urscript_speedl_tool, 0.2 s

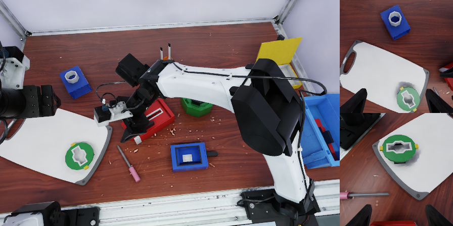R -153 547 217, -62 68 -40, -55 -1 83, 73. L -320 421 234, -4 88 47, 100 0 10, 85. Camera 617, 0 90 44, 100 0 0

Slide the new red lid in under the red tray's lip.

speedl(in_tool([-0.054, -0.003, -0.028, 0.00, -0.86, -0.03]), a=5) # right
rq_move(89) # right
speedl(in_tool([0.000, 0.000, 0.000, 0.00, 0.00, 0.00]), a=5) # left
rq_move(27) # left
